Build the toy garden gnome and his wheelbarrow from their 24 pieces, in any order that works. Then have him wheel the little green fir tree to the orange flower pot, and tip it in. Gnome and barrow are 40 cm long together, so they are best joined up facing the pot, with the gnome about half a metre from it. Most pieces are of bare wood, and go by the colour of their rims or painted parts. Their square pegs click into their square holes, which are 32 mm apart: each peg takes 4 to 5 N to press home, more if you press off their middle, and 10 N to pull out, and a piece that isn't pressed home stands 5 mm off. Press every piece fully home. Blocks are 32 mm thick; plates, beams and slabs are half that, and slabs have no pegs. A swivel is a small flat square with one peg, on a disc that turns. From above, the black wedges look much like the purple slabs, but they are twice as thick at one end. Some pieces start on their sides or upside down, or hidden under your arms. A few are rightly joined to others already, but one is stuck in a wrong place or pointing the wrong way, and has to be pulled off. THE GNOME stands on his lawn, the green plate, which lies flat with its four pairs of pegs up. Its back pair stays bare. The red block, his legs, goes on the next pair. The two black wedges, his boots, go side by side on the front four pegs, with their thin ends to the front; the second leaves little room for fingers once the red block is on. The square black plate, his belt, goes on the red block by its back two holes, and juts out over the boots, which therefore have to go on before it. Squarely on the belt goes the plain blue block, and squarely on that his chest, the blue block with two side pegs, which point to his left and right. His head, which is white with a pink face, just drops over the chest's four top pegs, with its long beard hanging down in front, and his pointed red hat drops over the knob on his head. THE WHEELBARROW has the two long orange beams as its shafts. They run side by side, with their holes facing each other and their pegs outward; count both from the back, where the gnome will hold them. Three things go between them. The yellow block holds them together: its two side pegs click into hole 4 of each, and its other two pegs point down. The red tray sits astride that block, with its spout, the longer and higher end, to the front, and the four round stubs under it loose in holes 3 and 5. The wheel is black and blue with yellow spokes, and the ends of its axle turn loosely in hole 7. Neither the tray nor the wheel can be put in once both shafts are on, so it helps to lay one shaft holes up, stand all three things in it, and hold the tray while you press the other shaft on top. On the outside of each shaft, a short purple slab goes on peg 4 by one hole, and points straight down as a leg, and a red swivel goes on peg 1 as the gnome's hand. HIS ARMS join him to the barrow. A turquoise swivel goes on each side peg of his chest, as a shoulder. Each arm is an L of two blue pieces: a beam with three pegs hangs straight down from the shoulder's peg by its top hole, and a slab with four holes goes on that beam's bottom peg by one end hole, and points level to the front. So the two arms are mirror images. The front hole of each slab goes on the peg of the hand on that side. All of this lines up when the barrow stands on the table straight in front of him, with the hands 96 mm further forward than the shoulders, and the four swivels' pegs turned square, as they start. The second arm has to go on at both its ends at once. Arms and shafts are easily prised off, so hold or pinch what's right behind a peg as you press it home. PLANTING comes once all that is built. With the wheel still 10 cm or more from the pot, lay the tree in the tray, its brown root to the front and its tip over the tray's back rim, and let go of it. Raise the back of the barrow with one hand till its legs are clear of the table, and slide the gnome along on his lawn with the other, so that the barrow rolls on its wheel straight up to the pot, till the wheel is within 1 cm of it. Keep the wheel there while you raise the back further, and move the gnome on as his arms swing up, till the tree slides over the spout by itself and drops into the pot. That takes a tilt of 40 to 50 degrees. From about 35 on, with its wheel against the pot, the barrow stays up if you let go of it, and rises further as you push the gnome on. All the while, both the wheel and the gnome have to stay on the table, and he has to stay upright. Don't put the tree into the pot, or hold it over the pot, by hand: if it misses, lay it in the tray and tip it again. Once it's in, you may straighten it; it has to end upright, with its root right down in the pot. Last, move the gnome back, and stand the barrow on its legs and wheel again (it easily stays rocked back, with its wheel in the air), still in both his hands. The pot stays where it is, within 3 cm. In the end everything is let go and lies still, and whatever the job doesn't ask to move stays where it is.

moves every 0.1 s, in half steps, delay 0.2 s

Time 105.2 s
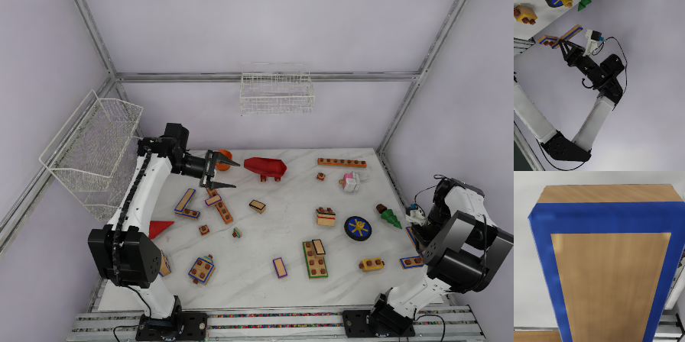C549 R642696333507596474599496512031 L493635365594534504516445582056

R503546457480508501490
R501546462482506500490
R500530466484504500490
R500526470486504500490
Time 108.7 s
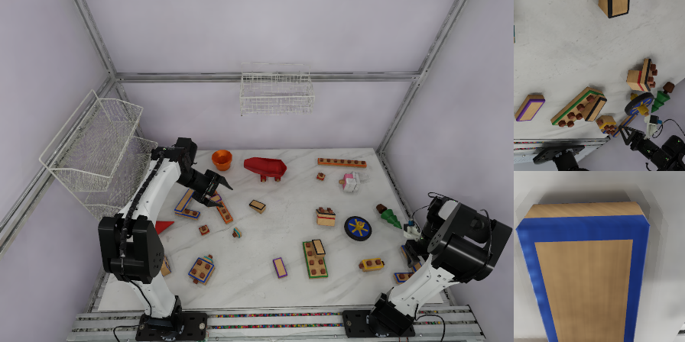C549 R645714328505595469600496503056 L483668367566575505549452573056

R489468493491498505500 L455580496508518543500
R488438500490498503500 L449584494508520547500
R486416498491500505500 L447584493506520550500
R481420492489500505500 L455566494505518542500
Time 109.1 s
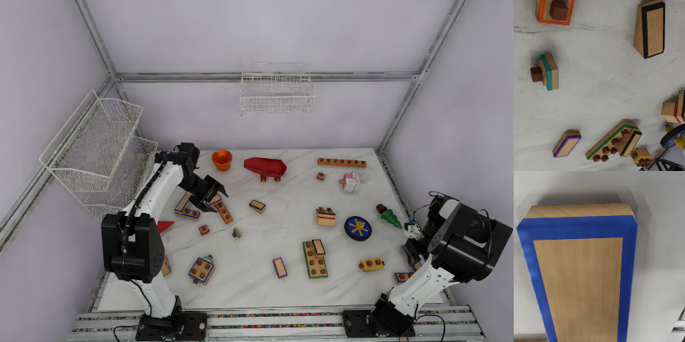C549 R646712329505595469600496502056 L477678367552585505561458567056

R477440481489500505500 L449564492506520544500
R476464473487500508500 L442566491506522548500
R476478471487500508500 L436570486505524552500
R481480476491500505500 L436566486502524550500
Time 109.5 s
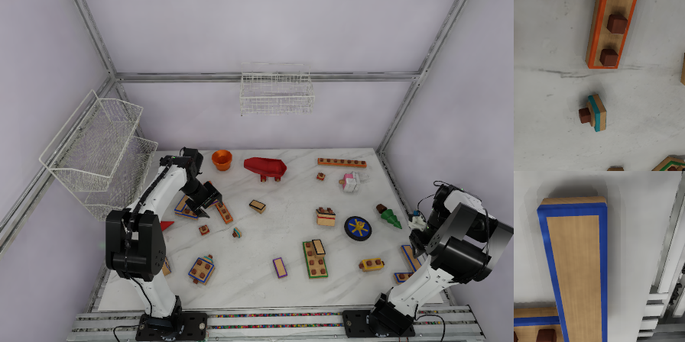C549 R646704332505595470600495502056 L470687367535593504573470561056

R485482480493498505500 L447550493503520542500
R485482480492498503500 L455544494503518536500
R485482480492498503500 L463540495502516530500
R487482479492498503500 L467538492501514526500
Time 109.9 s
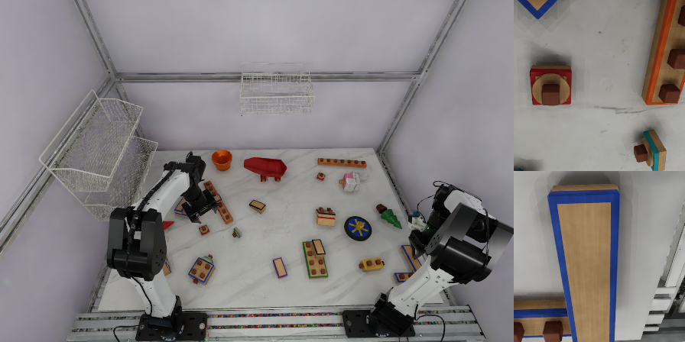C549 R645704331504595469600496502056 L463695365517598502583484553056

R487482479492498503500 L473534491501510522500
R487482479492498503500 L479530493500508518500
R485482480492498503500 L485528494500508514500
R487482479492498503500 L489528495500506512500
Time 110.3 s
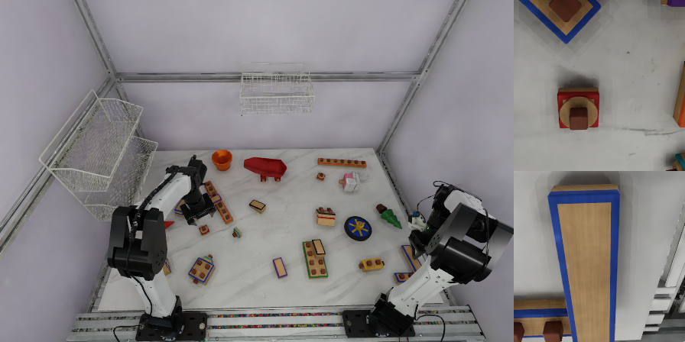C549 R645704331504595469600496502056 L459700364508600502587492549056

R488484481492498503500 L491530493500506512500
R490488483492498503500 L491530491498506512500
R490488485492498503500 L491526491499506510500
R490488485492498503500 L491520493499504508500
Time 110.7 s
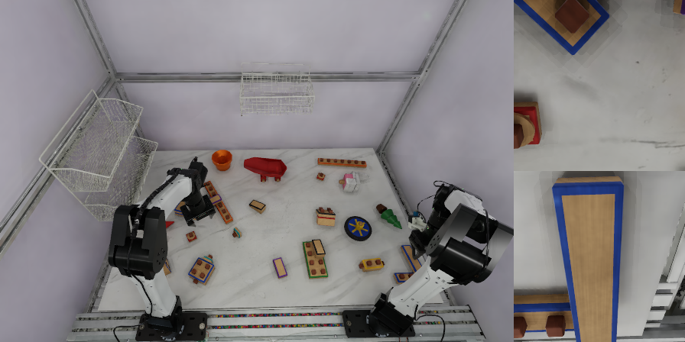C549 R645703331504595468600497502056 L458702364506600502588494548056

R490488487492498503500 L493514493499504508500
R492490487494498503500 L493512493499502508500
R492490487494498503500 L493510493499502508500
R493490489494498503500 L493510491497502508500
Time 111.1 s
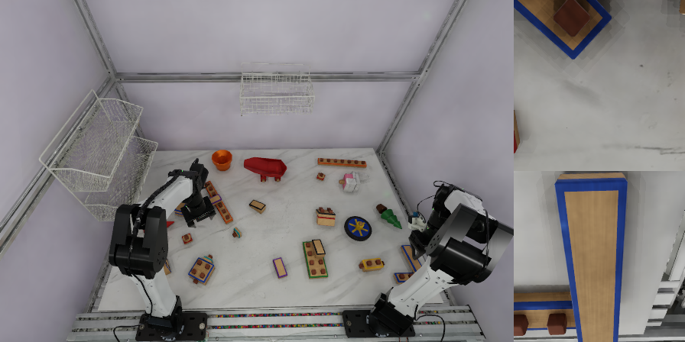C549 R645703331503595468600497502056 L458704364505600503588494547056

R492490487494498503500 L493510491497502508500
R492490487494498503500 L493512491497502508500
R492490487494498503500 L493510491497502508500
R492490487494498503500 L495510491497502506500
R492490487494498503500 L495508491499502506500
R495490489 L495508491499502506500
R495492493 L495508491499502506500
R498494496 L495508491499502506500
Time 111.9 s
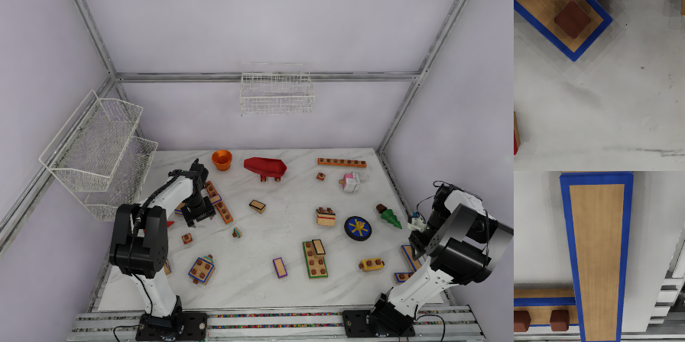C549 R644702330503594467600498502056 L458704365505600502588495547056

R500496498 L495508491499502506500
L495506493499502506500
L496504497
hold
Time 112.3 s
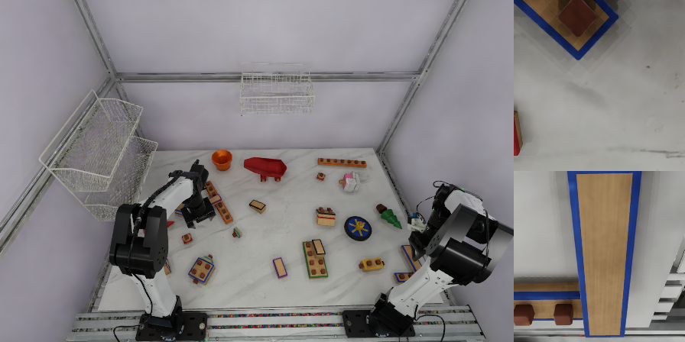C549 R644702329502594466600499502056 L457705364504600502588496547056

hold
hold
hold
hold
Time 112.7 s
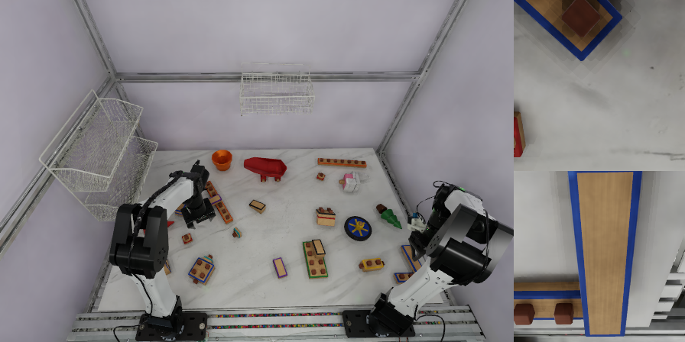C549 R643702329502594466600499502056 L457705364502600502588497546056

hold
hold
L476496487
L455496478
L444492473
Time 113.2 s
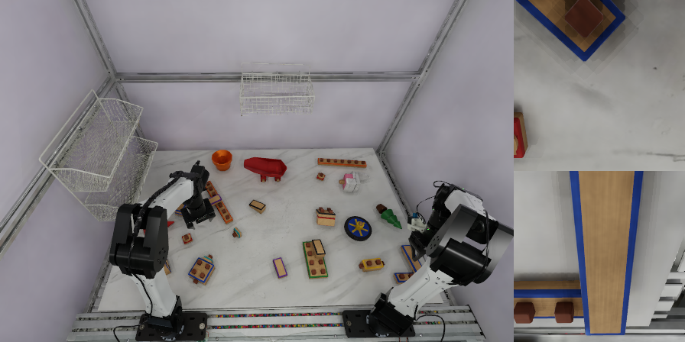C549 R643701329502594466600499503056 L457706363502600501589498546056

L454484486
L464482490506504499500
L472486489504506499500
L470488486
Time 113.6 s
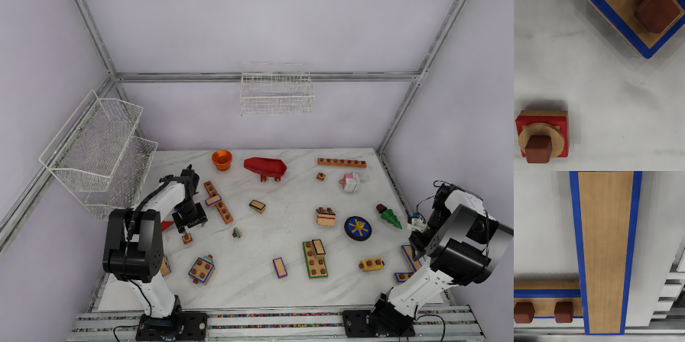C549 R643701329502594466600499503056 L450706359501600500589499546056

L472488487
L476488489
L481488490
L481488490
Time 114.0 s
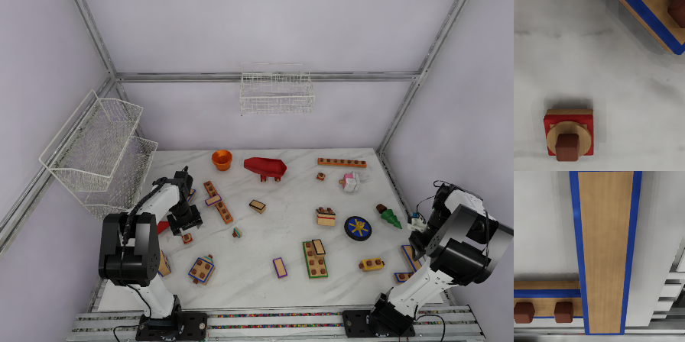C549 R644701329502594466600499503056 L446706357502600500590499544056

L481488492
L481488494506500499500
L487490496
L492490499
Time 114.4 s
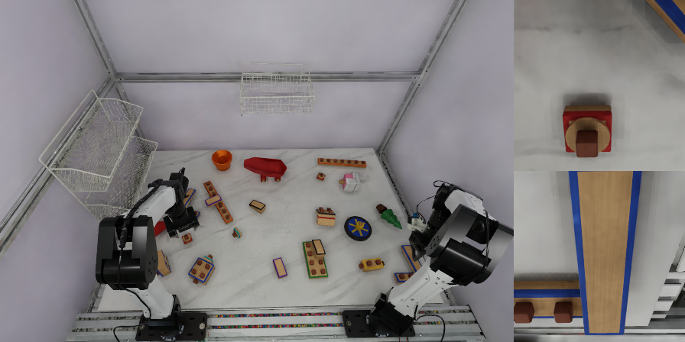C549 R644701329502594466600499503056 L444706355502600500590499544056

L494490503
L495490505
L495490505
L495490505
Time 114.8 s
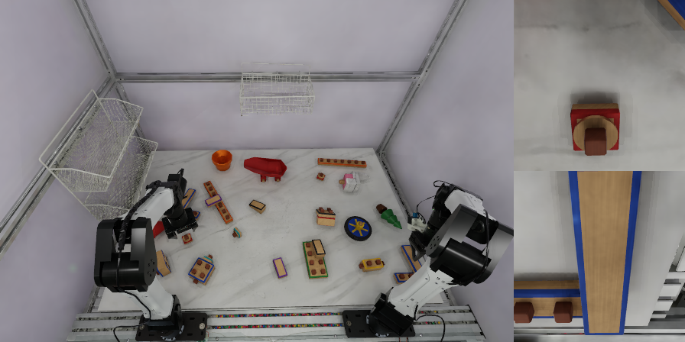C549 R644701329502594466600499503056 L443706354502600500590499543056

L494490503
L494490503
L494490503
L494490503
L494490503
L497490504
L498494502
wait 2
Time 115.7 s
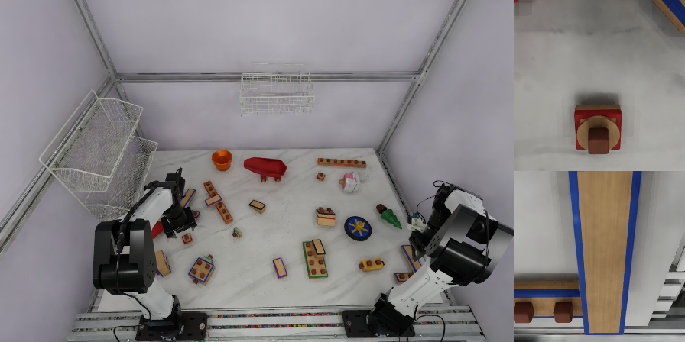C549 R644701329502594466600499503056 L442705354502600502590498543056

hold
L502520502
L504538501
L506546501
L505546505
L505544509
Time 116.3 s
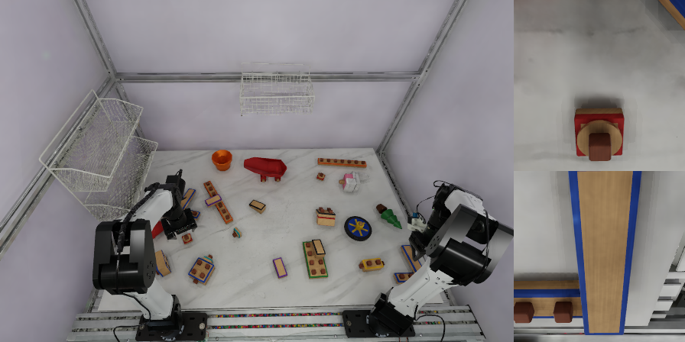C549 R644701329502594466600499503056 L442707354502600502590498544056

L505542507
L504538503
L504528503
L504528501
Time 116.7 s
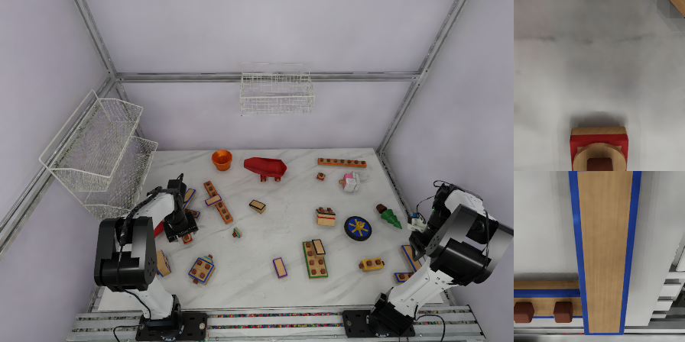C549 R644701329502594466600499503056 L442712354502600503590497544056

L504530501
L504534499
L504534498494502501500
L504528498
